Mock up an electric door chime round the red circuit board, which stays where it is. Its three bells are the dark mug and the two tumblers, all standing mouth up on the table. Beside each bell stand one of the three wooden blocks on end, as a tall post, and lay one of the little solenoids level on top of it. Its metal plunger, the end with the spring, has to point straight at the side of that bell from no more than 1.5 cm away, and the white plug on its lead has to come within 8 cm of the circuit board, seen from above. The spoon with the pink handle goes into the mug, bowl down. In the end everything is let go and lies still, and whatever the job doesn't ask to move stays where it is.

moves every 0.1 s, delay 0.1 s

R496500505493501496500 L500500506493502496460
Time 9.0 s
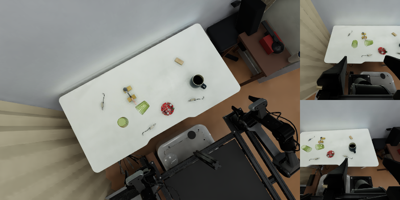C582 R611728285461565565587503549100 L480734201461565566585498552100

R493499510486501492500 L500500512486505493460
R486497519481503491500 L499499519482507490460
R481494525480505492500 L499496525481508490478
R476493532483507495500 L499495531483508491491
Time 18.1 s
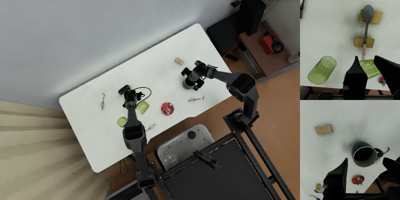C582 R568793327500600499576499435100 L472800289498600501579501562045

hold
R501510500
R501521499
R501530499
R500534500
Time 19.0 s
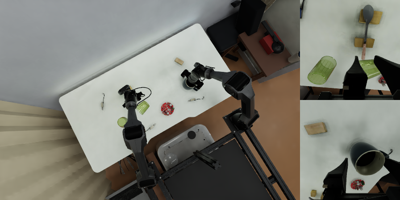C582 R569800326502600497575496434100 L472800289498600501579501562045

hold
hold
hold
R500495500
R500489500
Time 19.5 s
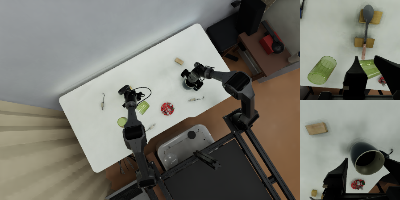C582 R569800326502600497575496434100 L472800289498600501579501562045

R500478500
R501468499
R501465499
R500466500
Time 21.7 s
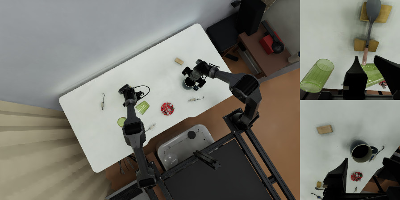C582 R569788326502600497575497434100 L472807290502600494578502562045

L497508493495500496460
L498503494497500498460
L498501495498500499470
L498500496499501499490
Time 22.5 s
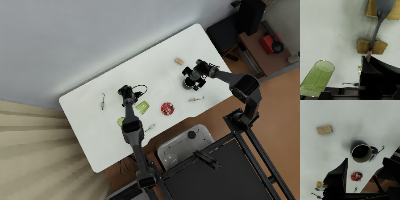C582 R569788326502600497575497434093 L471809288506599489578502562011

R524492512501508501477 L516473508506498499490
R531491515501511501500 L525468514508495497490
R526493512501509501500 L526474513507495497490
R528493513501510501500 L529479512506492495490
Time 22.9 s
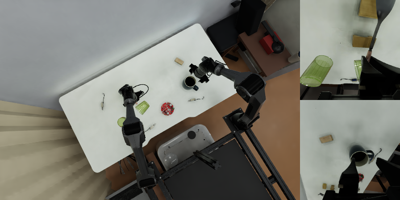C582 R577785330501600498569499427062 L475802290508599493577498564011

R531492514501511501500 L531482512505489494490
R535490517502513502500 L533482513505487492490
R537489518502513502500 L535481514505486492490
R537489517502513502500 L536481514505486491490
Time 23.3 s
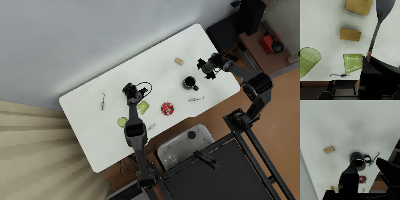C582 R587781335499600501558501419062 L485797293516599499569490572011

R535490517503513502500 L536482514504486491490
R534491515503512502500 L538482515504485490490
R533491515503512502500 L541481516503484489490
R527493512502510501500 L536482514503487491490
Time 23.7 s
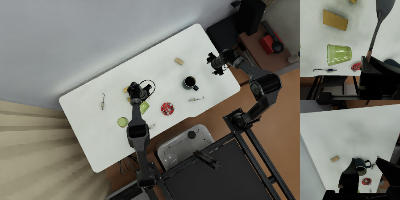C582 R600777341497600505545505411062 L496792298525597505555481581011

R522494510502508501500 L537482514503487490490
R518494510502507501500 L538480516503486489490
R515494509503506501500 L534482515502487490491
R508496506502503501500 L536482515502486489490
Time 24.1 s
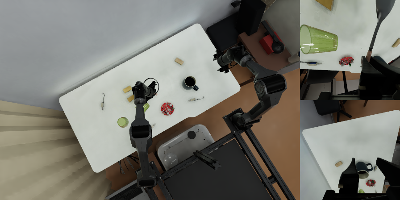C582 R608775344497600507536508407062 L508788302535593511540475588011

R503498503 L539480517502486488490
L535480517502487490490
L536479518501487489490
L538478519501487488490
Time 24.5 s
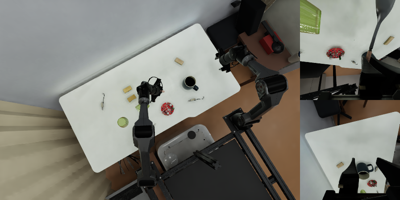C582 R610774345497600508534508406062 L519783306543589515524472593011

L534481517501488489490
L537482516500488488491
L539483516499487487491
L535486514499489488491
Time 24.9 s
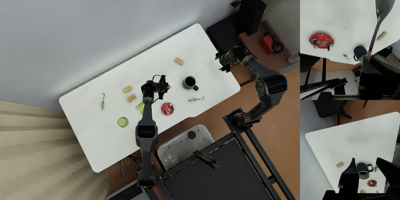C582 R610774345497600508534508406062 L530777311552583521508471595011

L536486514498489487491
L538485515497488486490
L534486514498489488491
L536485514497489487491
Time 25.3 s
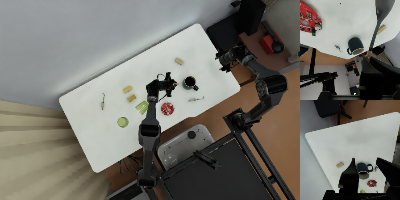C582 R609774345497600508534509406062 L541773316560576526492474596011

L538484515497489486491
L533485514497490487490
L536484514496490486491
L538484515496490485491
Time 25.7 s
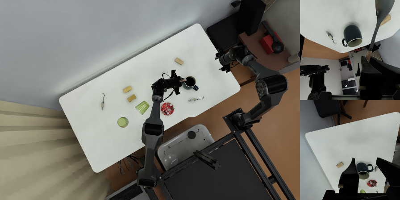C582 R609774345497600508534509406062 L551769320567568530478480595011

L533486513496491487491
L536485512496491485491
L537484513496491484490
L533485512496492486491
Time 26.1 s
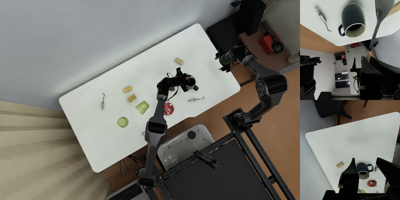C582 R609774345497600508534509406062 L562765324573559533466489594011

L531486511497494487491
L527487510498495489491
L524488509498495490491
L521490508498496491491
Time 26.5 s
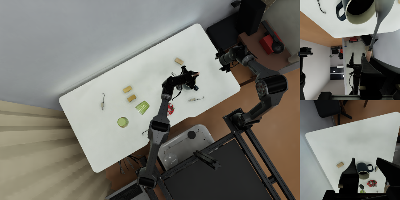C582 R609774345497600508534509406062 L570762328578550536460497591011

L517491506499497493491
L515494505500498495491
L513496504500498496491
L512497504500499496491
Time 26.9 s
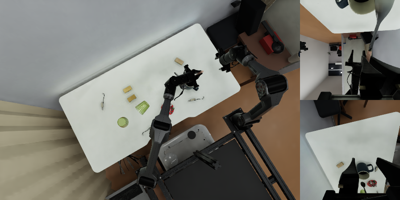C582 R609774345497600508534509406062 L575761330581545538457501590011

L512498504500499496491
L512497504501499496491
L512497503501499497491
L510496502
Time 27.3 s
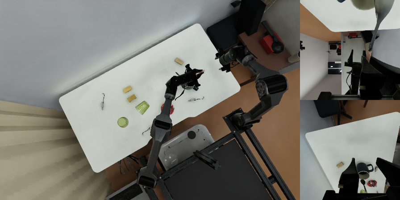C582 R609774345497600508534509406062 L577761331582543539457502590011

L507496501
L505495500
L504496500
L504496501
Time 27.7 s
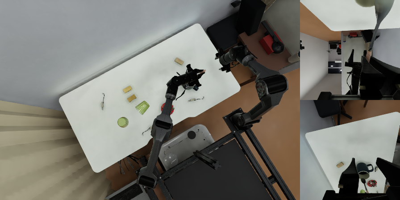C582 R609774345497600508534509406062 L579761331582542539457502590011

L504496500
L503496500
L502497500
L501498500
hold
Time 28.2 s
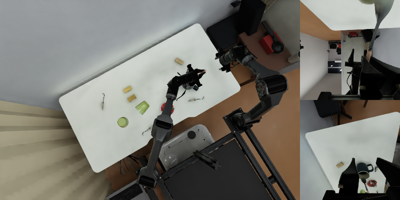C582 R609774345497600508534509406062 L580761331582541539456502590011

hold
L497507499500500499491
L494515499500501498491
L491525498
L486533499500501498491
L483541498500500498491
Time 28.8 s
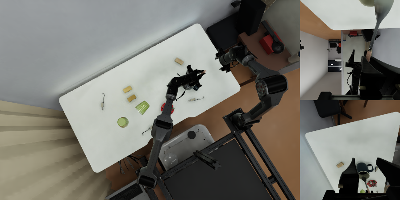C582 R609774345497600508534509406062 L580763331583539539457503590011

L483544497500500497491
L484540496
L486535496501500497491
L490527495
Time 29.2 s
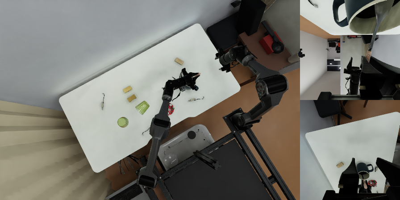C582 R609774345497600508534509406062 L574776331584537541455504589011

L492522496
L494515496
L496509497
L497506497501501499519
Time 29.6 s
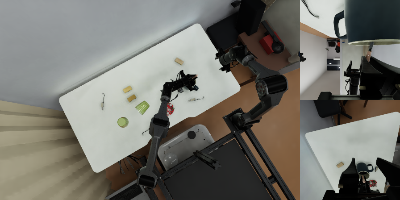C582 R609774345497600508534509406062 L573782330584535541454504589011

L497505497500501499519
L497505497500501499514
L497505497
L498505497
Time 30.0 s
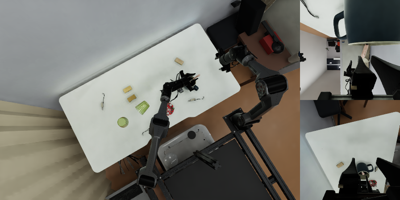C582 R609774345497600508534509406062 L572782330584534542454504589028

L498504498
L499503499
R493499502500502501500 L496499496497499501500
R485497505500503502500 L492494493495498503500
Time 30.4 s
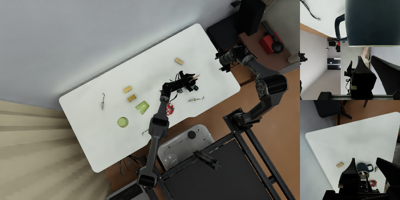C582 R609774345497600508534509406062 L572783329584535541455505589028

R474495509499506506500 L480489488493497505500
R465494512498508508500 L469483488493496507500
R470498508497508507500 L472485491496496507500
R469500506496508508500 L467490491496496508500
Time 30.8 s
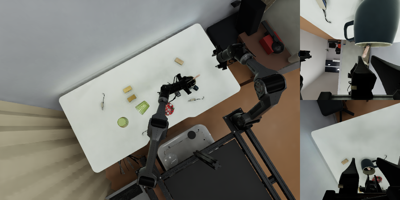C582 R602772349491599511528513405062 L566781324582542539453511588028

R466501507496509509500 L463493488496496510500
R462500509496511510500 L461494483495497512500
R472501505496508507500 L472494489497498509500
R472504505495508507500 L472495490497497508540
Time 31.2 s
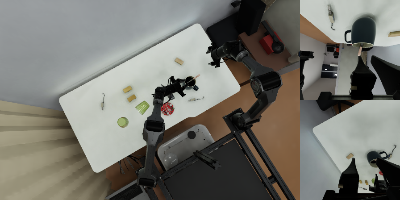C582 R591771353482598511517514403062 L555780319577551538450511586028

R468506507495508508500 L468496486497497509540
R462507509495510509500 L462497483496496511540
R471506505496508507500 L471496489498497508538
R474513505496508507500 L470497490498496508525
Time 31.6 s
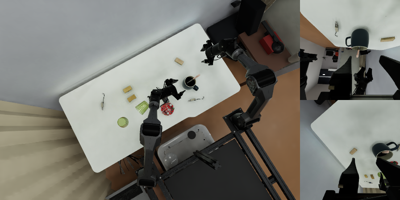C582 R582772355474596511507513401062 L546779314571559537447511584083

R474521506497509508500 L466498487498496509509
R470526509497511510500 L461498483497496511500
R476520507498508507500 L471497489498497508500
R478522507498508508500 L469498489498497508500
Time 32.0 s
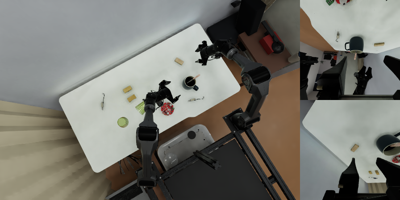C582 R574778356467594510497510401062 L536779309565566537444509582099

R479527508498509509500 L465499486498496509500
R477533509498511510500 L461499482497496510500
R483525506499507507500 L470499488499497508500
R484526504499507507500 L469500489499496508500
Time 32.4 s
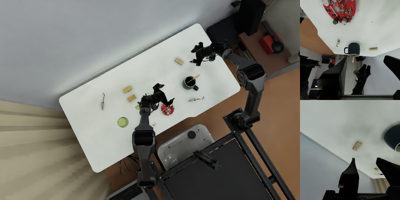C582 R568786358460591513485507401062 L526779303559572536441508581099

R483530504499507508500 L465501486498496509500
R482537504498509509500 L460502483498496511500
R486530501497506507500 L469501489499497509500
R488527500498505506500 L469503489499496508500
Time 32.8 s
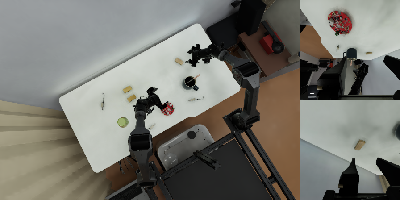C582 R562795360453587516476505403062 L516780298552578536438505578099

R487526501498506506500 L466505486498496509500
R485529502498507507500 L461507482497496510500
R488523500498505505500 L469504488498496508500
R490519501499503504500 L469506488498496508500
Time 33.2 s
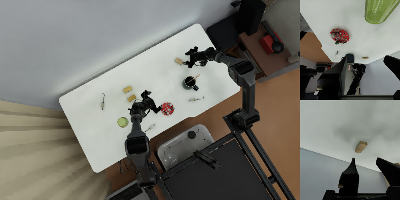C582 R559803361448583518468501405062 L506782293545582535436503576099

R490516502500502503500 L466509487497496508500
R490518503500502503500 L462512484496496509500
R491514501 L470509489497497507500
R493509500 L474508491498497507500
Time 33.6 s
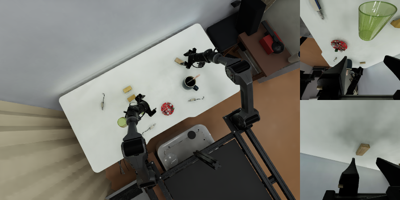C582 R557808362446582521465500406062 L496786288539586532433502574099

R495505499 L476508492498497506500
R495504499 L477509491498497506500
R496504499 L478508492498497506500
R496504499 L482507494498498505500
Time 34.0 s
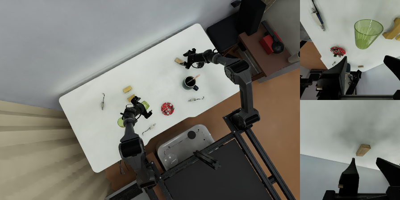C582 R556809362446581521465500406062 L490788285534589531431501573099

R497503499 L486508496498498504500
R498502499 L490509497498498503500
L491510498498499503500
L491511499499499503500
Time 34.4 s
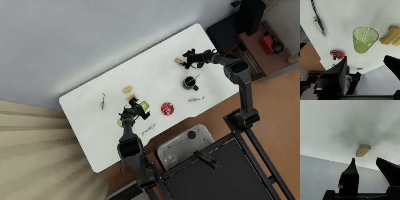C582 R555810361446582520465500406062 L487790284532590529430501572099

L491510499499499503500
L490510501499499503500
L492507502
L493504503
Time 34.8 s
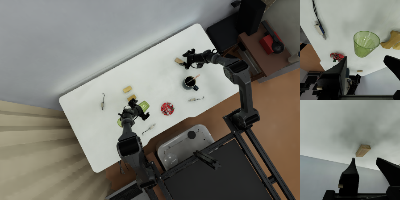C582 R555810361446581520465500406062 L486793282532591527430503571099

L494501504
L494500504501499503500
L495500504
L497500502
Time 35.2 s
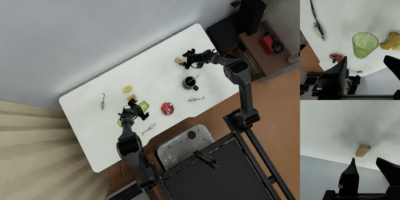C582 R555810361446581520465500406062 L485794282530591527430502571099

hold
hold
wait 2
L503508501
L505516503500500499500
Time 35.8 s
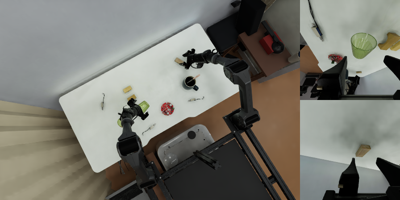C582 R555810361446581520465500406062 L484794283529592527429501570099

L508525505
L511528507501501498500
L512527508
L512524508
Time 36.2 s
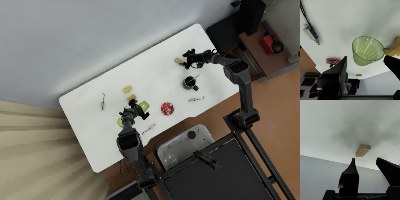C582 R555810361446581520465500406062 L485803283530592527428503570099

L510519507
L509514505
L506508504501502501460
L505503503501502501460
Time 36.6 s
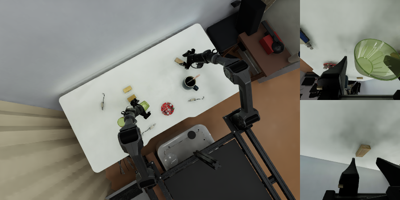C582 R555810361446581520465500406062 L488809285530591527428503570092

L504500502501501500460
L504499502501501500460
L504499501501501500460
L503499501501501500460
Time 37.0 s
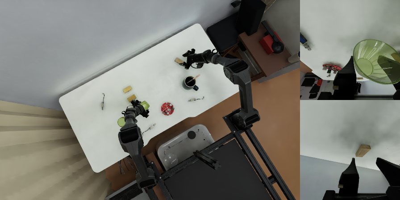C582 R555810361446581520465500406062 L488810285530591527429502570066

L503499500
L500492498501501500490
L496484496502501501490
L500478500505506505490
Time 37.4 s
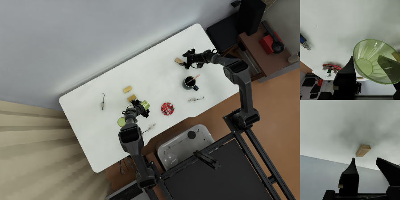C582 R555810361446581520465500406062 L488809285530591528429502570066

L504475506508511509490
L508480510509515513490
L511486511509518514490
L512490511509518514490
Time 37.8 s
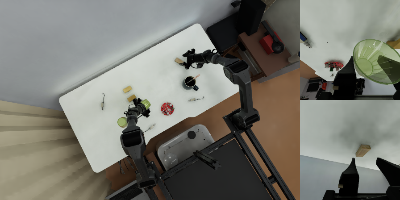C582 R555810361446581520465500406062 L490803288525591532437490577066

L511492512508519515490
L511492513508518515490
L511492515509517515490
L510491517510518516490
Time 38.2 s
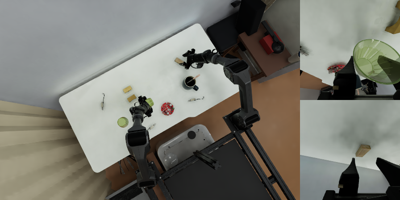C582 R555810361446581520465500406062 L496802290519592534458476587066

L509490520510518516490
L509490520510517515490
L510491520510517515490
L511493519509519516490
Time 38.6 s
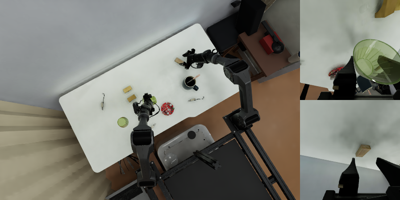C582 R555810361446581520465500406062 L500801293513591539477464591066

L511495519509517516490
L511496518508517516490
L511496518508517517490
L511496518508517517490
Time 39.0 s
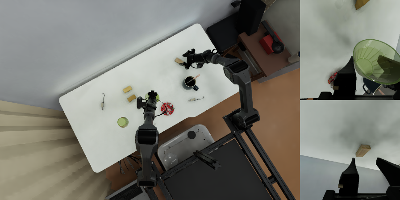C582 R555810361446581520465500406062 L505801298506589545502455589066

L511496519508517518490
L512496519508517518490
L512495519508517518490
L512495519508516518490
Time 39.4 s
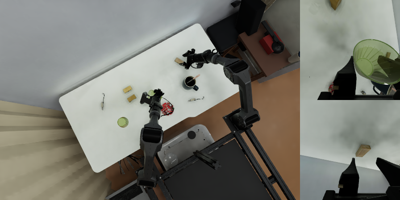C582 R555810361446581520465500406062 L510801302499585552532451581066

L512495519508515518490
L512494520508515518490
L512494520508514518490
L512494520509514519490
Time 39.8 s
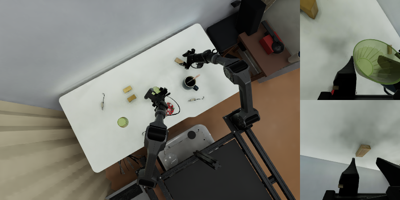C582 R555810361446581520465500406062 L514802306495581558552453571066

L512494520509513519490
L512494520509513519490
L513493521509514520490
L513492522509513521490
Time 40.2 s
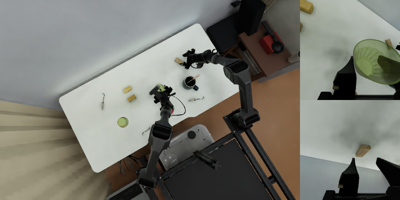C582 R555810361446581520465500406062 L519803311489574566573461556066

L514492522509513521490
L514492522509512521490
L514492521509511521490
L512493520508509520490
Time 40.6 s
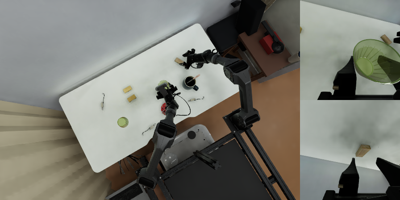C582 R555810361446581520465500406062 L524804317484566574588475541066

L511493518508507517490
L508493516507505514490
L504492511506503509490
L503493510505502507490
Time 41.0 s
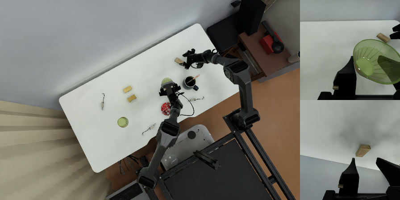C582 R555810361446581520465500406062 L528804321481558579595489531066

L503495509504502506490
L504496510504502507490
L504497510504502506490
L504497510505502506490
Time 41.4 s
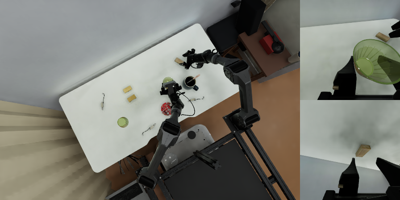C582 R555810361446581520465500406062 L529806323480555581596495528066

L502496508504501504490
L501494507504500503490
L501492506503500502490
L500491506503500501490
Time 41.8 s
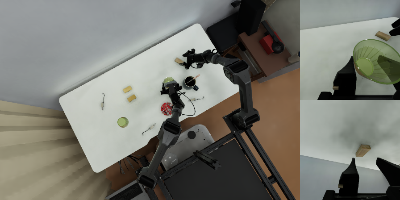C582 R555810361446581520465500406062 L529807324479553582596498526066

L500491505503500501490
L499491505503500501490
L499492504
L500494503
